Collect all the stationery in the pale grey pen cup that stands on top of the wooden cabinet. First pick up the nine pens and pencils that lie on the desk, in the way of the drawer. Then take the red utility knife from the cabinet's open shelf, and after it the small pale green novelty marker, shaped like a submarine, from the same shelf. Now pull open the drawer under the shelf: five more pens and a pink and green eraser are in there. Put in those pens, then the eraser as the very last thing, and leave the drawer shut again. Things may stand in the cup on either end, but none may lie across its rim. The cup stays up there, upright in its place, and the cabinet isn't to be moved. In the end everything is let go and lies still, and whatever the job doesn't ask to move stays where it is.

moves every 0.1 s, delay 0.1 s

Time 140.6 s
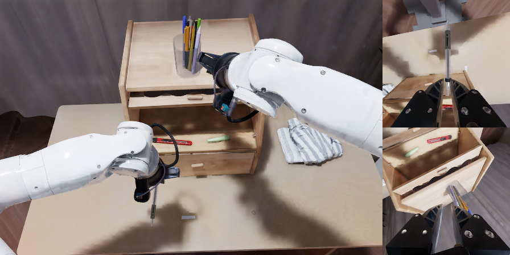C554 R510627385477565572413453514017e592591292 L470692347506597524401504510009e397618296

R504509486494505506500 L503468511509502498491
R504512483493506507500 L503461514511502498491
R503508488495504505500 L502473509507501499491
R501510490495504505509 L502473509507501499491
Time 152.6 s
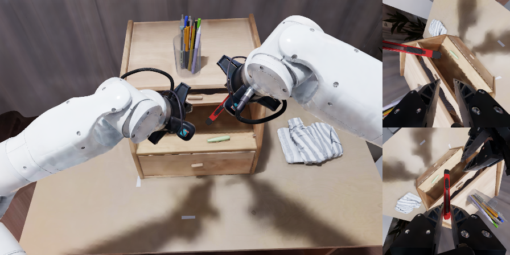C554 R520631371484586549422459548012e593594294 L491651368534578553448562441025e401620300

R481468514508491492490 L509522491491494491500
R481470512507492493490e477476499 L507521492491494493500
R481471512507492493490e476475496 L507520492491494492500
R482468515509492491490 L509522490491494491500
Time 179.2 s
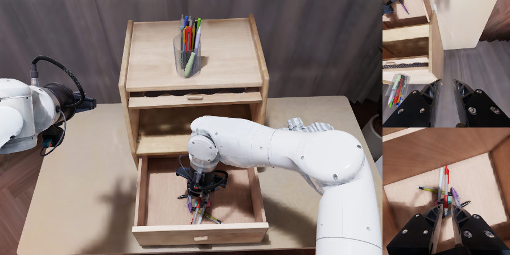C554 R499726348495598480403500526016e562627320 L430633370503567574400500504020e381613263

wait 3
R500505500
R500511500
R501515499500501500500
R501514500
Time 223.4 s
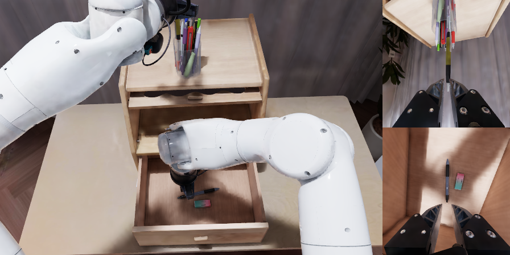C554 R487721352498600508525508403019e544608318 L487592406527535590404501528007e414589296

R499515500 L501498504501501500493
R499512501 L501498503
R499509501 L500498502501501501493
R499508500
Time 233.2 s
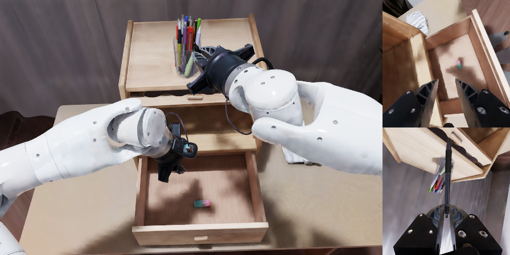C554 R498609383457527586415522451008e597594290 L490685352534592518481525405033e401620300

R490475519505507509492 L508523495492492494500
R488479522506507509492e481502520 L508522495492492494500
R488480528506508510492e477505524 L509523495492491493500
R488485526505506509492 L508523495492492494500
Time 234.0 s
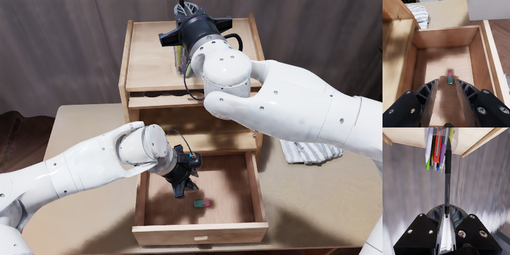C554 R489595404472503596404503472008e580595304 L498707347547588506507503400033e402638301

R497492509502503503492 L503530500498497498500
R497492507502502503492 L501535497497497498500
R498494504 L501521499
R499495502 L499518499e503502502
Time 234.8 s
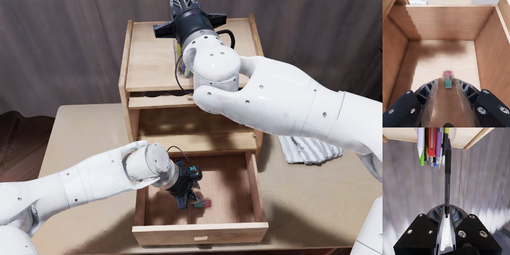C554 R489593407474501597403500474008e576595306 L499724347550586505510500401033e404645301

R500496500 L499510501
R500496500 L499509501
R500497500 L499508501
L499509500
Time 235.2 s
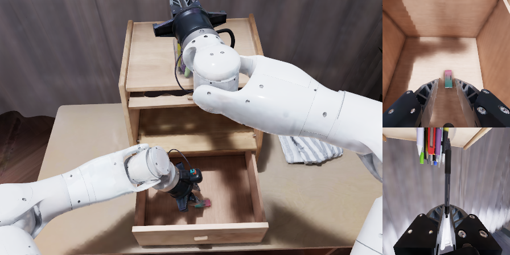C554 R489593407475500597403500475008e576595306 L499727347550586505510500401033e405646301

L499509501
L499507501
L499503501
hold
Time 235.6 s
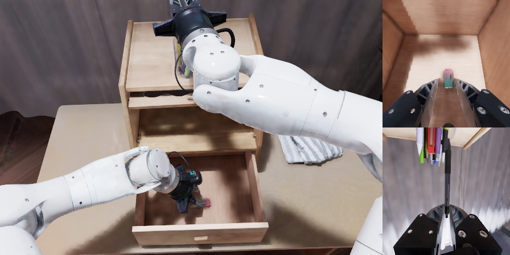C554 R489592407475500597403500475008e576595306 L499729347550586505510500401033e405647301

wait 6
R500509499 L500506500
R500518498501500500492 L500511500
R500533498501500499492 L500516498
R501539499 L500518499
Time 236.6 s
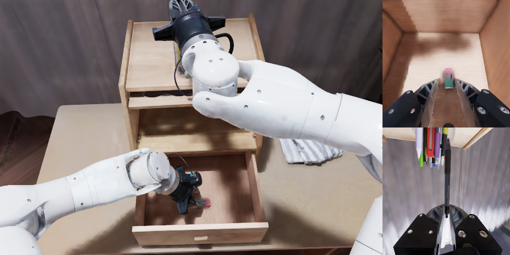C554 R488596406475498597403500475008e576596307 L499732347550586506510501401033e406649301

R501534500 L500515499
R501528500 L500511499
R501524501 L500507500
R501523501 L500506500
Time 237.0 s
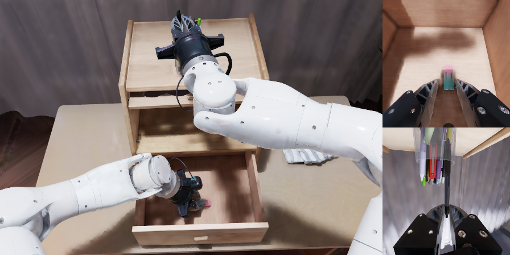C554 R488607406475498597403501475008e577600309 L499737347550586506510500401033e407651302

R501519501498500500492 L500505500
R500513500e502510503 L500504500
R501509503496500501492e502508503 L500503500
R501508505494500502492 L500503500
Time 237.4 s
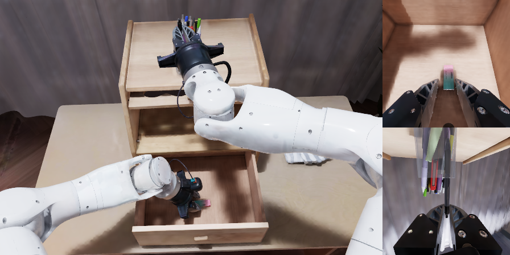C554 R488613407475500597403500475008e577603310 L499739347550586506511500401033e407652302

R502505507495500502492 L500503499
R502505507495499502492 L500503500
R502505507494499501492 L500502500500500501467
R503503507493500501492 L499502500500500501467
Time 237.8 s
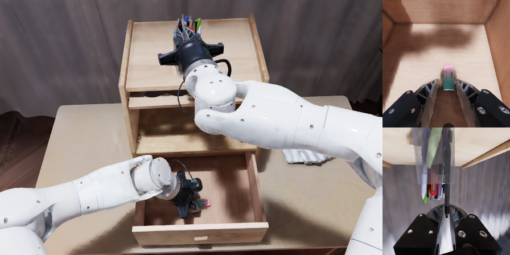C554 R489615409474508596403496474008e577604310 L499740347550586506510500401026e408652302

R502501505496501501492 L499501500500500500480
R500498502499500501514 L499501500500500500481
R499500500500500501509 L498501500500500501481
R500500500500500500506 L498501500
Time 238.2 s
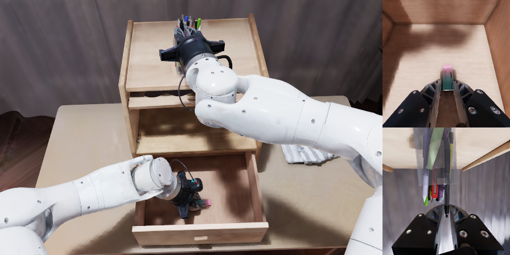C554 R489616411474512596403494475017e576604311 L499740347550586506510500401020e408652302

hold
hold
hold
hold
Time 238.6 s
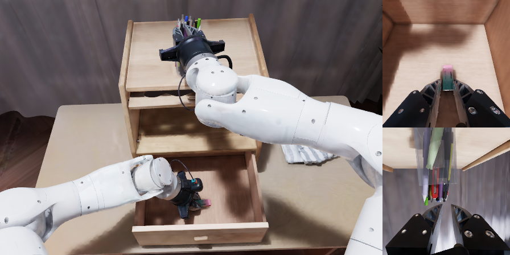C554 R489616411475512596403494475017e576604310 L499740347550587506510501401020e408652302

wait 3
R501497499 L500497500
R501494498 L500493500
R503490491498500500500 L500479499
R505487484496500500500 L501466500
R508488479494501500500 L502458502
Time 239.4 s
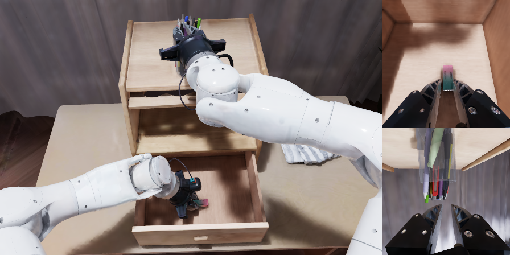C554 R490614408474515596403494475017e578602309 L497736346548588505511500401020e406650302

R510494476492502499500 L501458502
R509497475492501498500 L501459502
R510504474491501498500 L499459502502501499490
R513512472489502498500 L496459502503503500490
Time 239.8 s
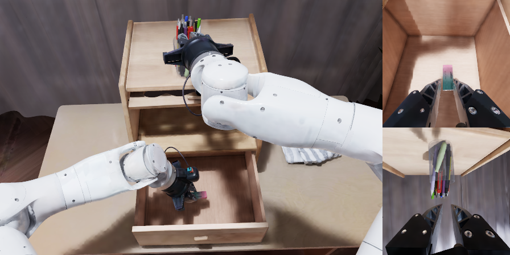C554 R494614397477529593403493478017e583599305 L495720347547588506511501401020e402642300

R512514473489502498500 L496462502503504500490
R511516475489502498500e510504495 L494466504505505502490
R511521476488502498500e510506497 L491469504507506503490
R511525476488501498500 L490470504507507504490
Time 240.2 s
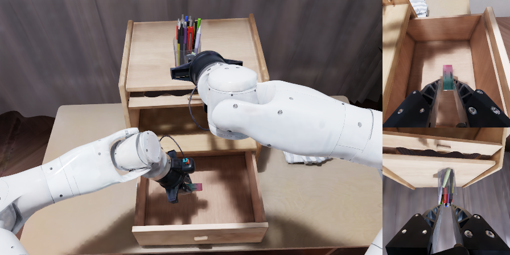C554 R499620388481543588402494482017e586599302 L492708347545589507505506400020e399635299

R511526478488501498491 L488472503507508505490
R511528479488502498491 L488472504508509505490
R510527479489502498500 L488474504508509505490
R508529481488502498500 L488475504508509505490
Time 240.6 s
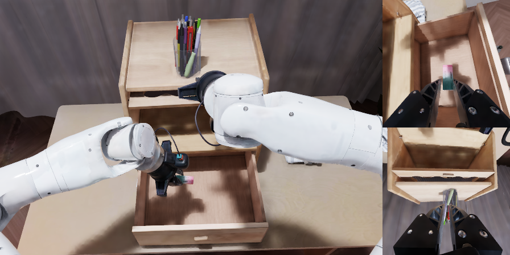C554 R504633378485560578401494486008e589600301 L485697349537592512492517402020e397627297

R507532483487502497500 L487475503508510505490
R506532484488502497500 L487475503508509505490
R505533484488502497500 L488475503508509505490
R504535484488502497500 L488474503508509506490
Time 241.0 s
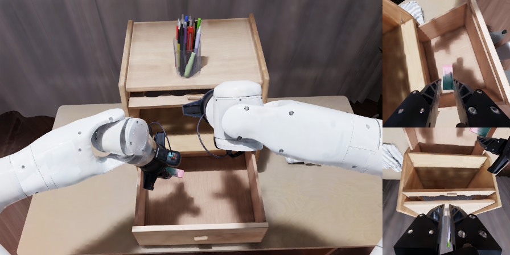C554 R506645371490574567401495490008e589601302 L478688351530593518478526406020e394620293

R504535485488501498500e496497501 L487474503508509506490
R504534484487501498500e496496501 L487475503508510505490
R506532485488502497500 L487475503508510505490e493495490
R505532486488502497500 L487475503508509506490
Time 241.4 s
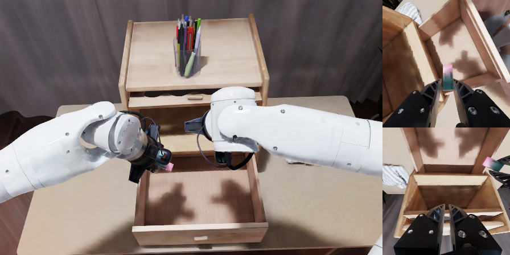C554 R508658365493584554400497492008e588601302 L472680352525594524465532412020e393616290

R502533482489502497500 L489474504509509506490
R500531479491502498500e493497504 L489473504509510506490
R498528478492501498500e493495502 L490475503508509505490
R496522476495500498500 L494476505508509505490
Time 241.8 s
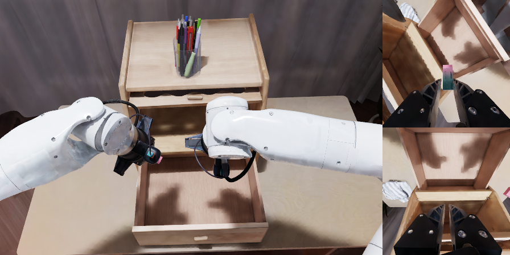C554 R508670358497591542400499496008e586602304 L466671354519593533452538421020e391613286

R491520472497500499500 L498476507508510506490
R490520469497500499500 L500475509508509506490
R489519468e489493503 L505475511508509506490
R488517467e487491503 L509475512508509506490
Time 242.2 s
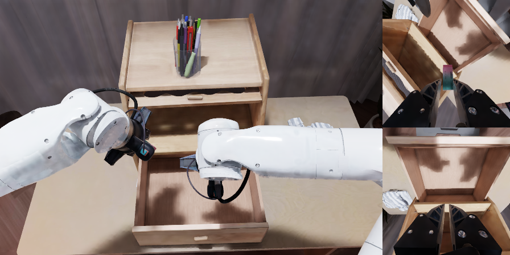C554 R504679346498593538400499497008e582601306 L464662358514590541438541433020e391610285

R488515467 L510476512508509505490
R493510478 L507483507505506503490
R492511478 L508483508505506504490e507486502
R489513473 L511479511507508505490e510483503
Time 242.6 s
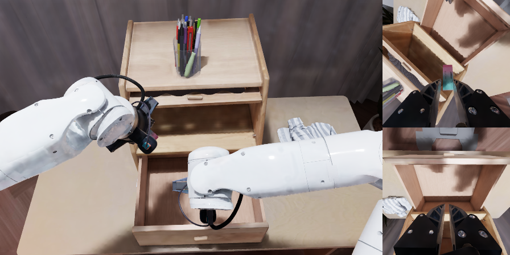C554 R501683337499593538400500497008e578599307 L466655362513587547430541442020e394607287

R487516466e478493507 L512476513508509506490
R492511477e484491503 L508485508505506504490
R495512479 L508484508505506504490
R494516474 L510479511507508505490
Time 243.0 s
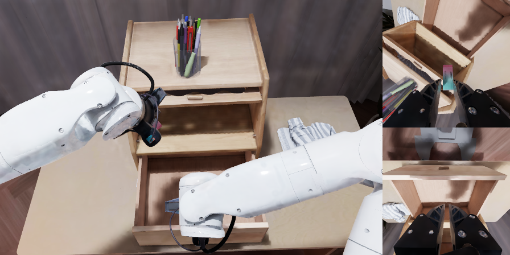C554 R497688326499592538400500497008e571598310 L469648367511584554421540453020e397601289

R492521467 L512476513508509506490
R495513480 L509484507505506503490
R497518484 L510483508505507503490
R497526483 L512477513507509506490e510485500
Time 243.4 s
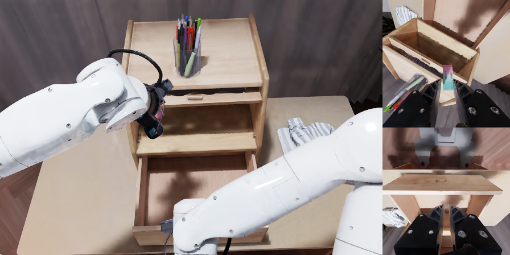C554 R495694318499592538400500497008e564600313 L472642371510580559415538463020e400598290

R499529479 L513475513508509506490e511484500
R500530486 L512473514509510506490
R501534492 L514471516510511507490
R502525495 L512478511507508505490
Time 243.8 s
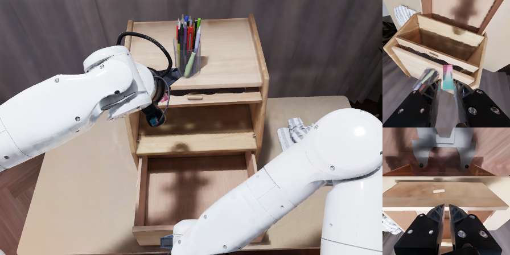C554 R494706313498592538400500496008e557604316 L476633378511574567408532479020e404594291

R502517498 L513479513507509506490
R500514501 L515475519510511508490
R500510500 L512480512507508505490
R500504499 L511484515506508505490
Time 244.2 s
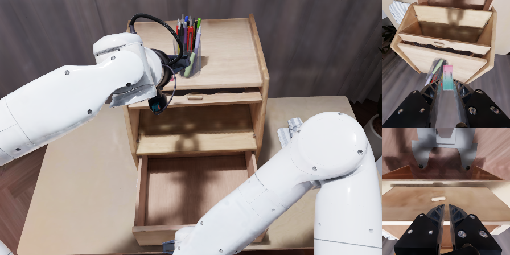C554 R494713312499593538400500496008e554609318 L480624385512567574403525494020e408591293

L515482523509511508490
L512489516506508505490
L510493516505507505490
L512491521507509506490
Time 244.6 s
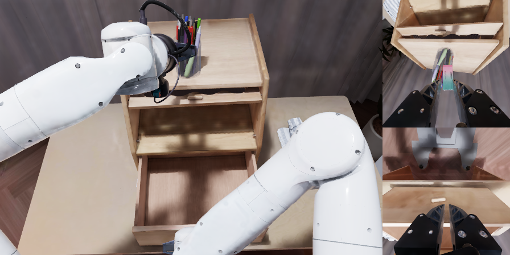C554 R494713312499593537400500496008e554609318 L484618393515560579402516507020e411591295

L512493519506508505490e508507511
L507497510503504503490e504506507
L509497507502505502490
L509495509503506503490
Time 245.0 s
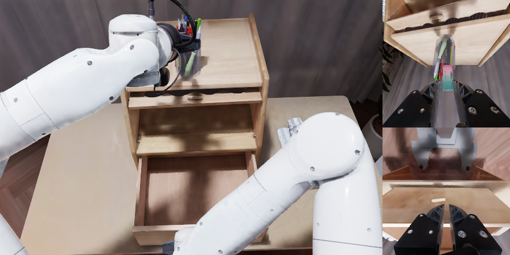C554 R494713312499593537400500496008e554609318 L486615400518554582402508516020e414592298

L507497509503504502490
L507498506502503502490
L506498505501503502490
L505498504501503502490
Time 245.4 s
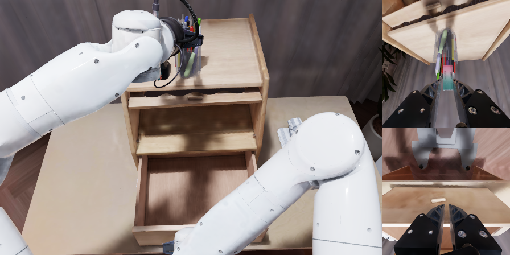C554 R494713312499593537400500496008e554609318 L489613404520551583402503522020e415592299

L505499503501503501490
L506499503501503501490
L506499504501503502490
L505499502
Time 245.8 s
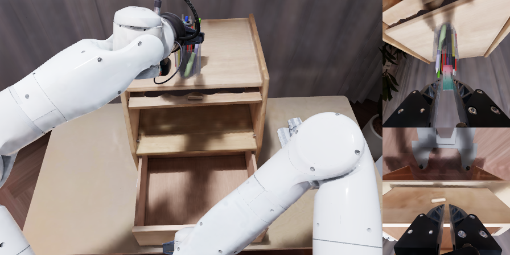C554 R494713312499593537400500496008e554609318 L490613407522550584403500525020e416592300

L503500499
L503500498
L503501498
L503501498
L503501498
L503500498
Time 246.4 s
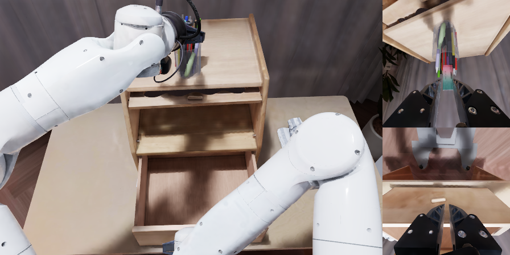C554 R494713312499593537400500496008e554609318 L490613407522550584403500525020e417592300

L502500498
L502500499
hold
hold
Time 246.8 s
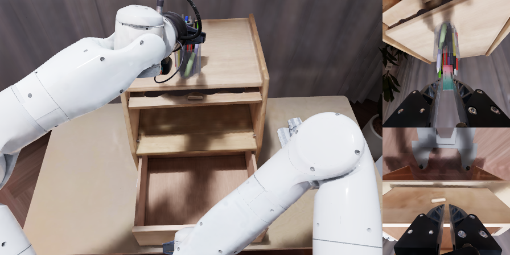C554 R494713312499593537400500496008e554609318 L490613406522550584403500526020e417592300

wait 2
L499510500
L499520499
L499516499
L499514500
L499514502499500500490
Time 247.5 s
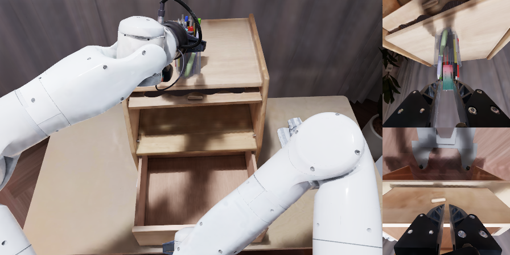C554 R494713312499593537400500496008e554609318 L491618406523550584403500526020e416594301

L499517501
L499513501499500501490
L499510501
L499509501
